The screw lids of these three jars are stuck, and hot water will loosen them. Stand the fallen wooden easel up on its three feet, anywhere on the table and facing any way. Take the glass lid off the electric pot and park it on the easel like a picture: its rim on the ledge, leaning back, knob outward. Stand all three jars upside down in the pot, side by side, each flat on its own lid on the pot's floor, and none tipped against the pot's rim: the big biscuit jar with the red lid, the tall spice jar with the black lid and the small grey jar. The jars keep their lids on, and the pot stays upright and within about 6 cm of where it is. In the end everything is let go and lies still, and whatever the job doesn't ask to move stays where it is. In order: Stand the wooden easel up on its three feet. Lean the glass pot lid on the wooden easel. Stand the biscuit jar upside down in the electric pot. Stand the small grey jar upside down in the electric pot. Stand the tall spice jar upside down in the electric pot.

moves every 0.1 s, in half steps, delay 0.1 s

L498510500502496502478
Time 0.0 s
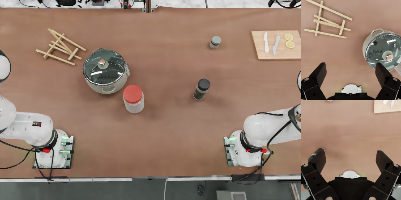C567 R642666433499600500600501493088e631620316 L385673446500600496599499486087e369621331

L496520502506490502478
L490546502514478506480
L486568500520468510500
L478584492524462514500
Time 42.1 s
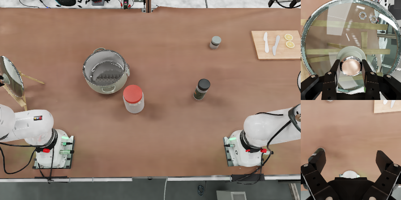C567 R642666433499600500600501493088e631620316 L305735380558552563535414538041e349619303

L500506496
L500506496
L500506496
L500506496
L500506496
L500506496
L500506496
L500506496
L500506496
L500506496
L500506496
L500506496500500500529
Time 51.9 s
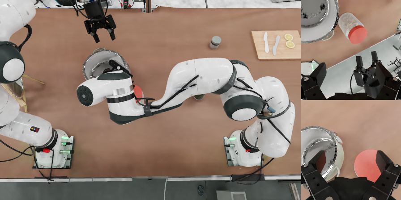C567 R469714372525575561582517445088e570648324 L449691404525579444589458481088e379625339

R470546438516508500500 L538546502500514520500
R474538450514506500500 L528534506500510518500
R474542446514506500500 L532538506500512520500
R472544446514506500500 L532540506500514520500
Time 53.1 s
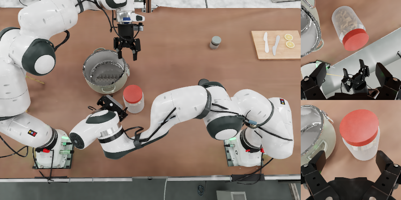C567 R461735348529568568578524443088e557664312 L471716394500572431585464463088e396640356

R488566492508502500500 L528556502504512518500
R488552496508502502500 L520542506506508516500
R486558498506500502500 L524548506506510516500
R484564498506498504500 L526552506506510516500
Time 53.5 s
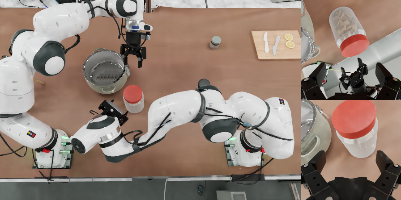C567 R462744346531566568578524442088e555669311 L477725391493570429584465458088e402647360

R482574498504498504500 L530558502506512516500
R484560500506498504500 L522544508508510514500
R486560500506498502500 L526548506506510514500
R486558498506498502500 L528550506506510514500
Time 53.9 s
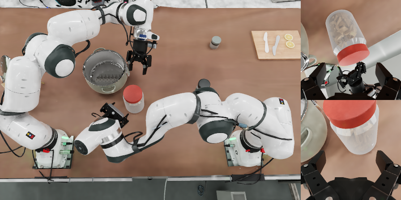C567 R462754346531566568577524441088e553673311 L483735386485567427581467452088e409656362

R484562498506498502500 L534558504506512514500
R484550498504496504500 L526546510508510512500
R482538498504496504500e490526480 L528552512508510512500
R482528498504498504500e492520480 L526558514508508512500
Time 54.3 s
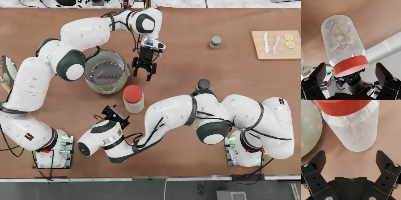C567 R462761346531566569577524442088e552676311 L487744382479564427579467448088e415665364

R486520496 L528560514508508512500
R490518488 L520544518510506510500
R492516486 L514542524512502510500
R492514488 L506538530514500508500
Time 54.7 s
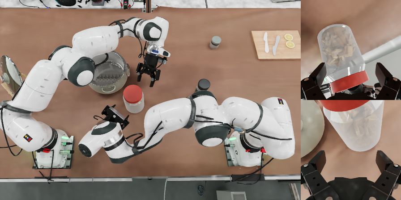C567 R461763347530564571578526443088e551678310 L492754379473562426577467445088e421677364

R492514490 L502532532514500508500
R492514490 L498526532514500508500
R492514488 L500522530514500506500
R494512490 L498516530514500506500
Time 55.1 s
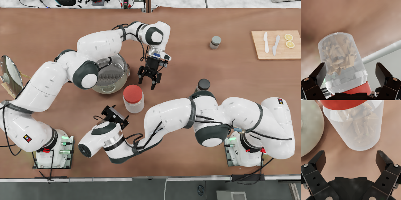C567 R460764347530565570578526443088e551678309 L492760379472561426577468444088e423683364

R496508492 L498512530514500506500
R498504496 L496510532514500506500
L496512532514498506500
Re502494488 L496512532514498506500
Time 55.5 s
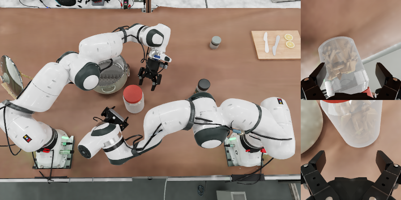C567 R460765346529565570578526443088e551680308 L493763379472561426577468444088e423685364

Re502494488 L496510532514500504500
R500496502 L496504532516500504500
R502492500 L496500532516500504500
R502494500 L498496534516500504500
